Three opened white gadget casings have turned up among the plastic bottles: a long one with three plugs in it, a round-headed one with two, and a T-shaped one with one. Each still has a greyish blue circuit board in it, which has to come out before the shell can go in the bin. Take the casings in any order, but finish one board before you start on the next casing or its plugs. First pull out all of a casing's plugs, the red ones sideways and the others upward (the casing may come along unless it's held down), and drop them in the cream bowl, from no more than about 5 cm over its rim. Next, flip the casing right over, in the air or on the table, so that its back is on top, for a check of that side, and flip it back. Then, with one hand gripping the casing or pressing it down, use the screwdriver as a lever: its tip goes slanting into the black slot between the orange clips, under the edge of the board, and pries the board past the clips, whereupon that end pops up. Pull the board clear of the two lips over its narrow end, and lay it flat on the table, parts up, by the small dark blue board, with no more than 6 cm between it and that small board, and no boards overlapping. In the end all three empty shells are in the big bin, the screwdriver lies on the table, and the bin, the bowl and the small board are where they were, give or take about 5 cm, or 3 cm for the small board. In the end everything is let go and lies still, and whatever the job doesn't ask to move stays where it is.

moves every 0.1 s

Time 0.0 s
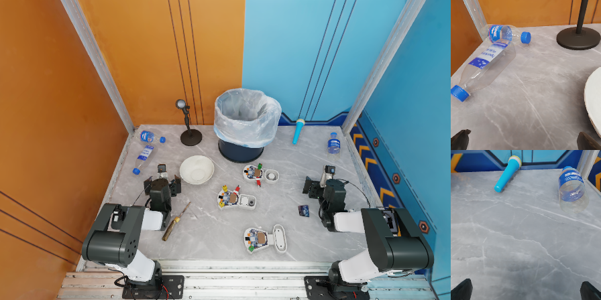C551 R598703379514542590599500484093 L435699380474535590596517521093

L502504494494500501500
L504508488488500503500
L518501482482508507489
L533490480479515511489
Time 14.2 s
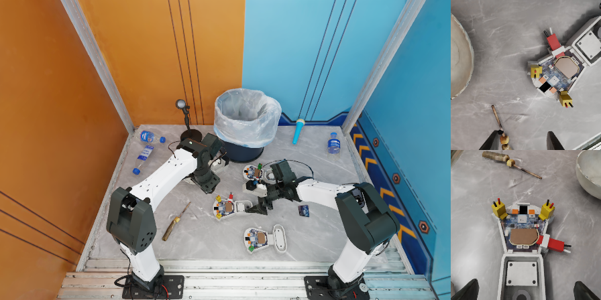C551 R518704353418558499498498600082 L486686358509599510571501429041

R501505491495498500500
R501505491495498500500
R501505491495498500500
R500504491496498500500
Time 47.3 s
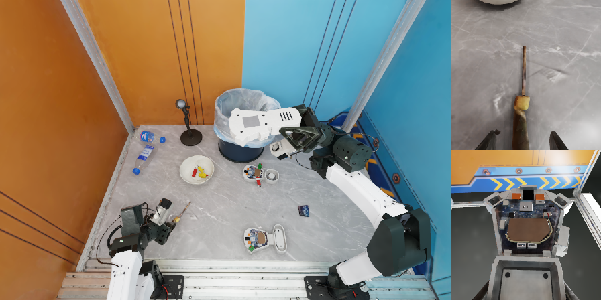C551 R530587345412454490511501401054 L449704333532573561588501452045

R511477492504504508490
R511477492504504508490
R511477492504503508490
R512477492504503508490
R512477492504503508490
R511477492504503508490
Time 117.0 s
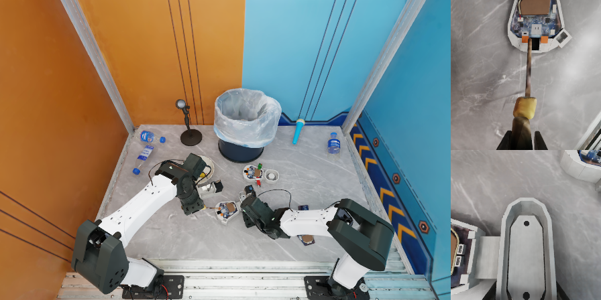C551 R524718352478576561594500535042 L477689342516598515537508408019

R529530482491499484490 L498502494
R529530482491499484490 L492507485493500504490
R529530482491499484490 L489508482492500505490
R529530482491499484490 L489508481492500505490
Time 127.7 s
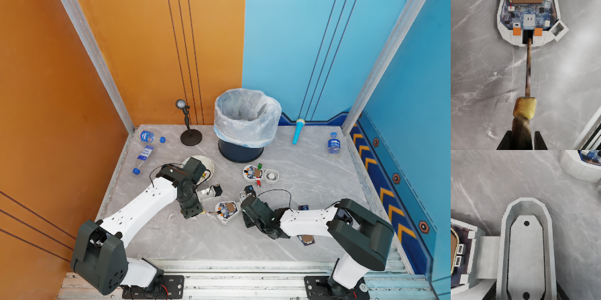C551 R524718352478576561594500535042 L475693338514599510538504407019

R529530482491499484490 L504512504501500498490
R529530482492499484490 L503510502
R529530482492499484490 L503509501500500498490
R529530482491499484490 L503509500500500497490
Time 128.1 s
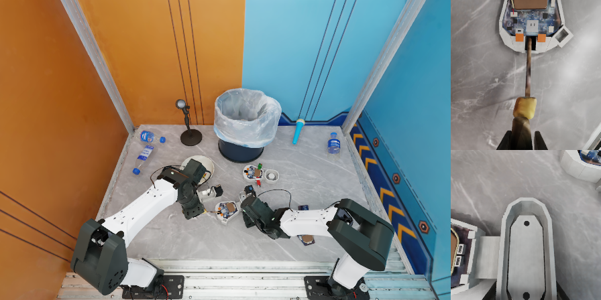C551 R524718352478576561594500535042 L476695339516598512538505407019

R530530482491499484490 L503509500
R529530482491499484490 L504509499499500497490
R529530482492499484490 L504509499499500497490
R529530482492499484490 L503507498
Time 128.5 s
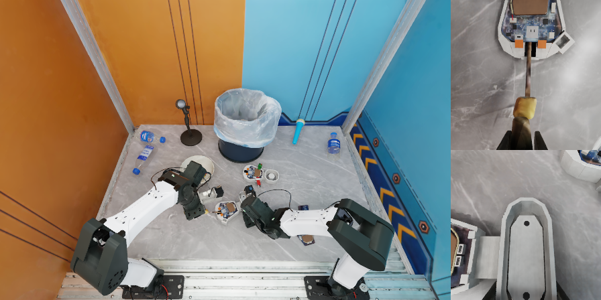C551 R524718352478576561594500535042 L478698340519597513537505407019

R529530482492499484490 L502505498
R529530482491499484490 L501504497
R530530482491499484490 L500503497
R530530483492499484490 L500503497
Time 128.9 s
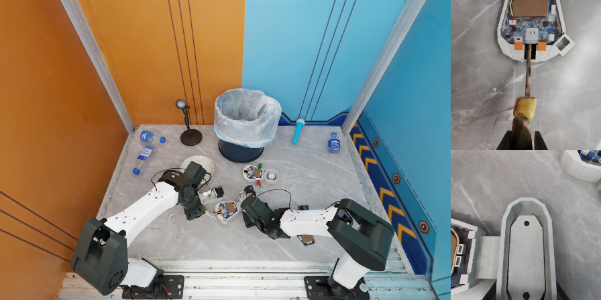C551 R524718352478576561594500535042 L478698340520597513537505407019

R529530482492499484490 L500502497
R529530482491499484490 L500502497
R529530482491499484490 L500502497
R529530482492499484490 L500503497
R529530482491499484490 L500502497
R529530482492499484490 L500502497
R530530482492499484490 L500502497
R529530482491499484490 L500502497
R530530483492499484490 L500502497
R529530482492499484490 L500502497
R529530482491499484490 L500502497
R529530482491499484490 L500502498
R529530483492499484490 L499502498
R529530482492499484490 L499502499
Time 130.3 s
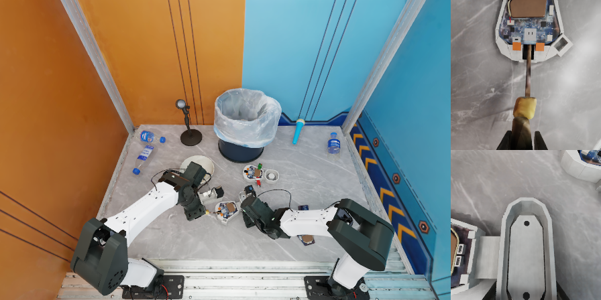C551 R524718352478576561594500535042 L478698340521597512538504407019

R529530482491499484490 L499502499
R529530482491499484490 L499501499
R529530482492499484490 L499501499
R529530482492499484490 L499502499
R529530482491499484490 L499501499
R530530483491499484490 L499501499
R529530482492499484490 L499501499
R529530482491499484490 L499502499
R529530482491499484490 L498503499501500498490
R530530483492499484490 L497504498502500495490
R529530482492499484490 L495508498504500489490
R529530482491499484490 L494510498506501484490
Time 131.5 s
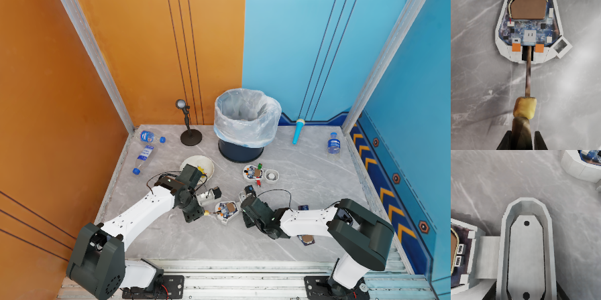C551 R524718352478576561594500535042 L478700339528595515540502408019

R529530482491499484490 L493511499508502481490
R529530482492499484490 L494512500510503480490
R528530481491499484490 L495512500510503482490
R529531481491500485490 L496511501510504483490
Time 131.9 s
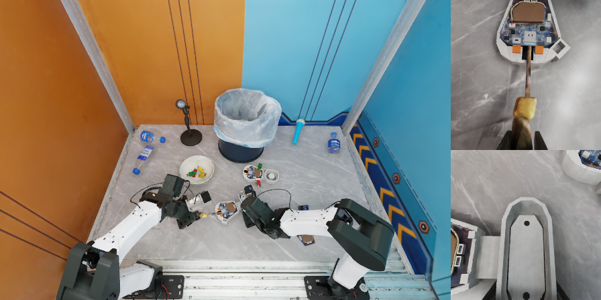C551 R524718352478576562593498536042 L475704338548585522542500409019

R530531481490501485490 L497511501510504485490
R530531482491501485490 L498511501509504486490
R530531482491501485490 L498510501509504487490
R530531482491500485490 L499509502508503488490
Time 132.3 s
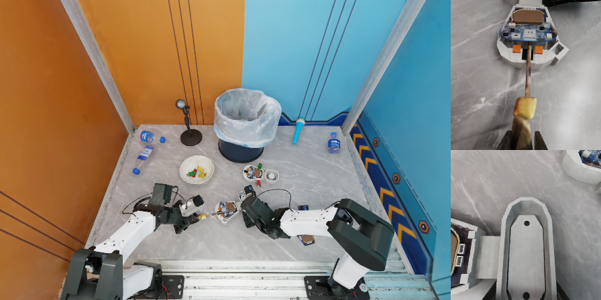C551 R524718352478576561593499536042 L474707337562574527542498409019

R530531482491501485490 L500508502508503489490
R529530482491500485490 L500508502508503490490
R529531481491500485490 L500508502508503490490
R529530482491500485490 L500508503508503490490
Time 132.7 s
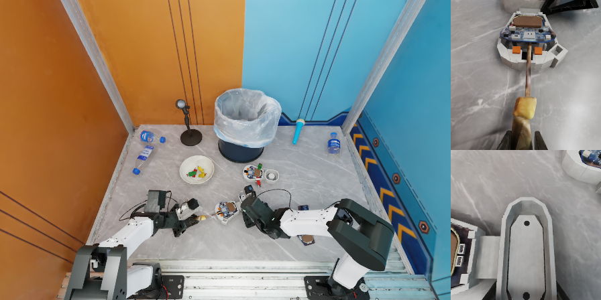C551 R524718352477576561593499536042 L473710337570564530542497409019

R529530481491500485490 L501508503508503490490
R530531482491500485490 L501508503509502490490
R529530482491500485490 L501508503509502490490
R529530482491500485490 L501508503509502491490
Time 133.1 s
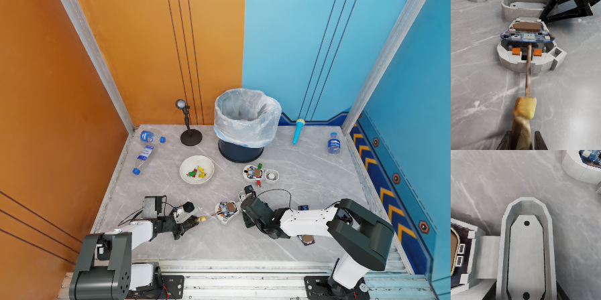C551 R524718352477576561593499536042 L473712337578553533541496409019

R529530481491500485490 L501506503508502493490
R529530481491500485490 L501505503508502495490
R529530481491500485490 L501503503507502498490
R529530482491500485490 L500501503505502500490
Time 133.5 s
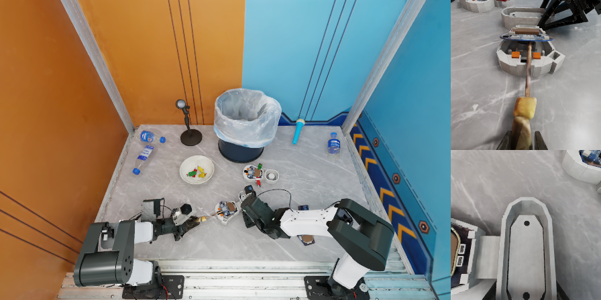C551 R524718352477576561593499536042 L473713337582546534540496409019

R530530482491501484490 L499502503504501501490
R530530482491501484490 L499503502503501502490
R530530482491500484490 L499503502503501502490
R530530482491500484490 L499503502503501502490
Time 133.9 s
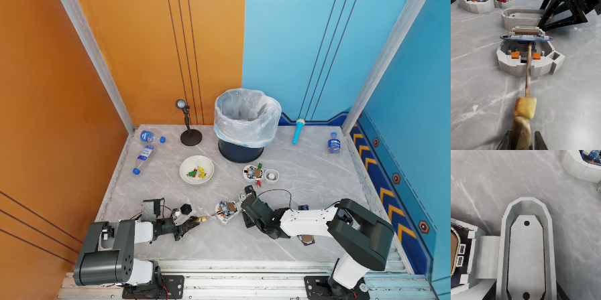C551 R524718352477576561593500535042 L473713337582546534540497408019

R529530482491500484490 L499503502503501502490
R530530482492500484490 L499503502503501502490
R530530483492500484490 L499503502503501502490
R530530483492500484490 L499503502503501502490
R530530482491500484490 L500503500502501501490
R529530482491500484490 L500503497500501501490
R529530483492500484490 L500502490498503500490
R529529483492500484490 L499501482496505500490
R525526485493500487490 L492497475495506499490
R521522487494500489490 L485493470495506498490
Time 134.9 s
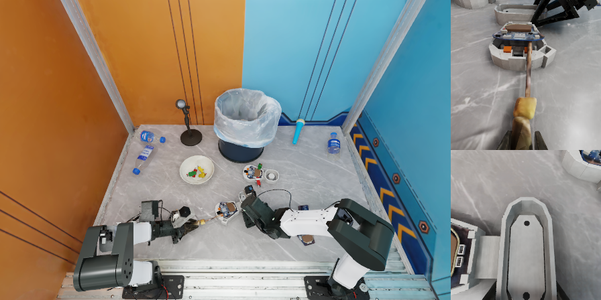C551 R524718352477576561593500536042 L471714333582547531539494408019

R514513492496500493490 L480484475496504497490
R507505496498500497490 L480474480498504496490
R504501498499500498490 L479464494502501498490
R501497500500500500490 L477457506504498500490
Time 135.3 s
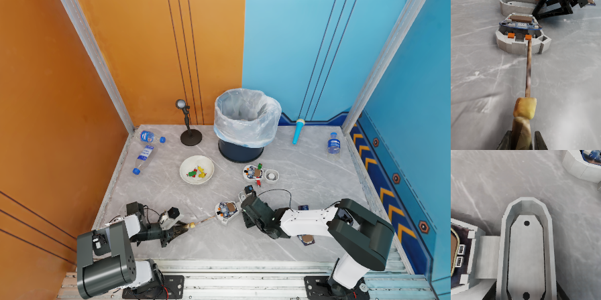C551 R524718352477576560593500536042 L462709330581550532542490410019

R503499499499501498519 L465465519506491504490
R506501498499501497519 L452477529506485508490
R509498496498501495518 L444493534506482511490
R510490498499503496500 L442502536506482513490
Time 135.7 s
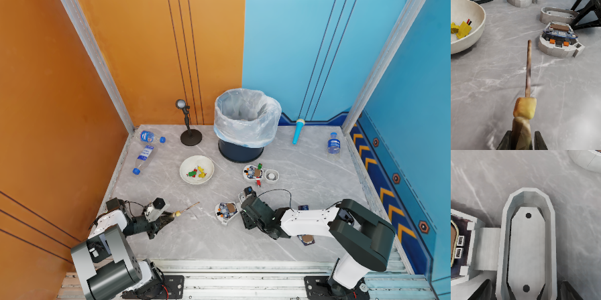C551 R525719350478579557592498539059 L448703338570553547557498418019

R511475497498503495500 L456515530506487510490
R510460498499503495500 L467523525507491508490
R499442503502499500533 L482527515505496505490
R487430509506495505533 L492528507503498503490
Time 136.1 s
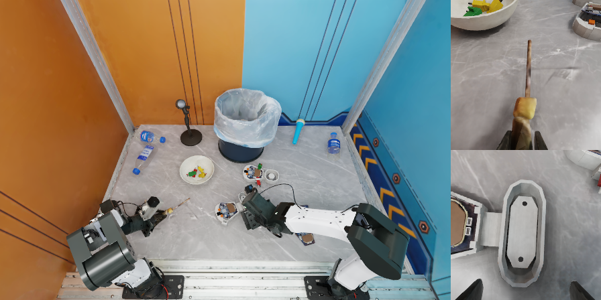C551 R528713346482584551591495541074 L441709342563556554564502423019

R477438509507481507518 L496520503502499501526
R471450507507470507500 L497512503501500501526
R470470504506459505500 L498505502500500500522
R470479504505453505500 L500502499499500499500
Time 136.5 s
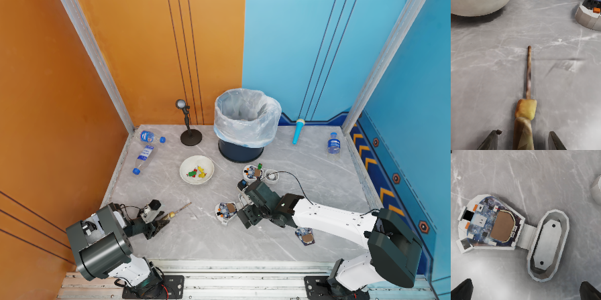C551 R520701345463584540573499569092 L441715342563556553564500424043

R472484504505450505500 L503492495496500497500
R473487503504450504500 L507484491494500495500
R476493501503450503500 L506464492495500495500
R479496499502450502500 L502446497497500497500
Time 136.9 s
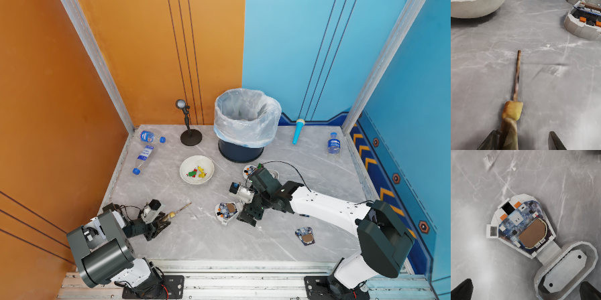C551 R515701344448584515531502595092 L443710339565556550564494424043

R481497500501451502500 L497441504501500500500
R483497500500451501500 L495445506503500501500
R482498504501455501500 L496464504502500501500
R482500507502459502500 L496477505503500501500
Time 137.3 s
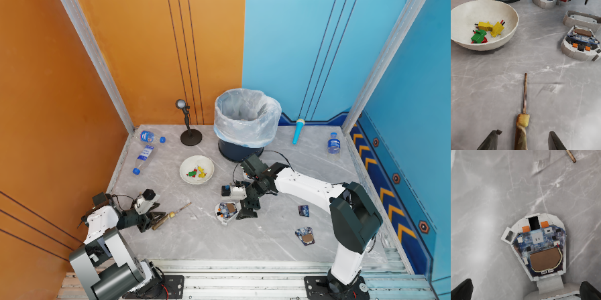C551 R508701346447584488483504599092 L441695341564556552564498424043

R479507510503471502500 L496487505503500501500
R477514514504482502500 L496491505503500502500
R478522511504493502500 L495491506504500502500
R477525509504500502500 L495491506504500502500
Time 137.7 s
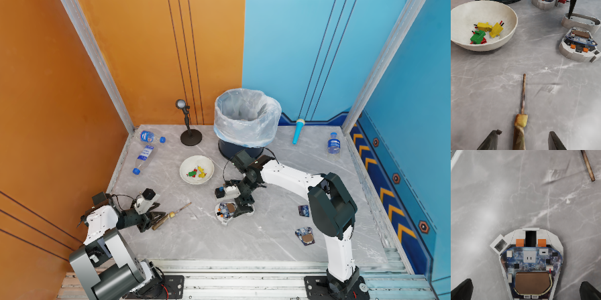C551 R503705348450584478464503593092 L441695341564556552564497424043

R480523504503502501500 L495491506504500502500
R483523501502503500500 L495491506504500502500
R489521501500504499500 L495491506504500502500
R494518503500504498500 L495491506504500502500
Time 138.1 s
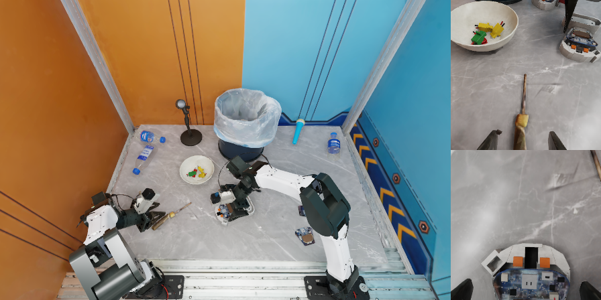C551 R498711346449583477462502592092 L441694341564556552565498424043

R496513505500504498500 L496492506504500502500
R497509505501504499500 L498494503503500502500
R497507505501504499500 L499497502
R497507505501504499500 L499498501
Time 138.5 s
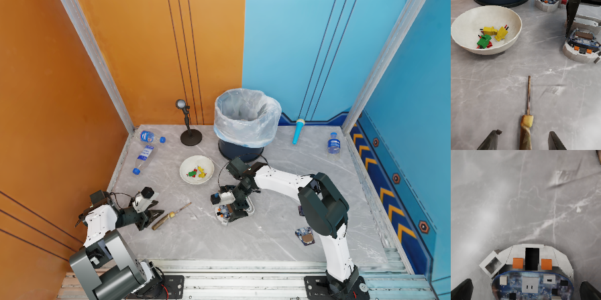C551 R498712346450583477462502592092 L440693342563556554565500424043

R496506505501504499500
R496506505501504499500
R497506505501504499500
R497506505501504499500
R497506505501504499500
R497506505501504499500
R497506505501504499500
R497506505501504499500
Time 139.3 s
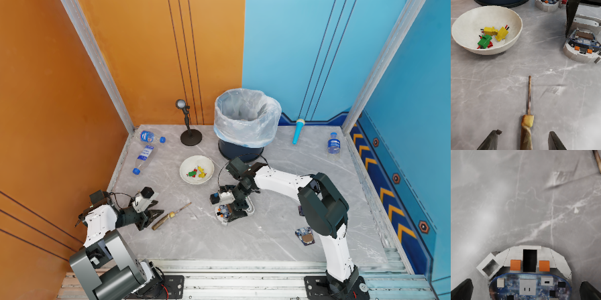C551 R498713347449583478463502593092 L440693342563556554565501424043

R499505504501503498500
R500504503
R501503503
R501502502
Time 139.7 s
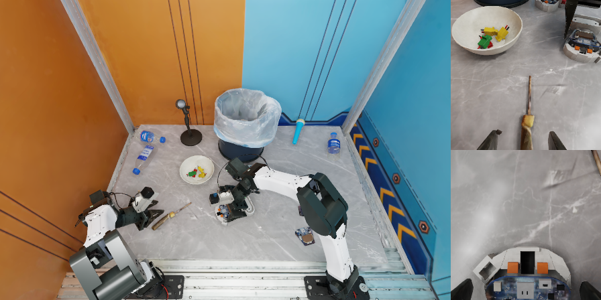C551 R497713347449583479464502593092 L440693342563556554565501424043

R501502502
R501502502
R501502503
R501502503
R501502502
R501502502
R500502502
R501502502
R501501502
R500501502
R501501502
R501501502500500499460
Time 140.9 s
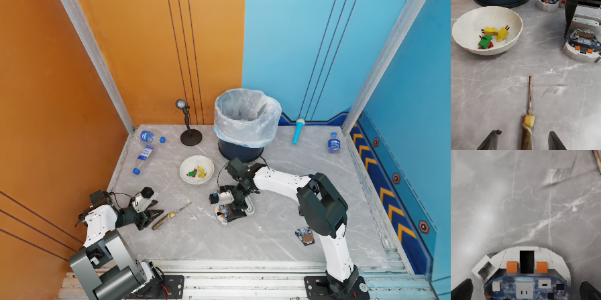C551 R497714347449584479465502594084 L440693342563556554565501424043

R500501502500500499460
R500501502501500499460
R500501502501500500460
R501501502501500499460
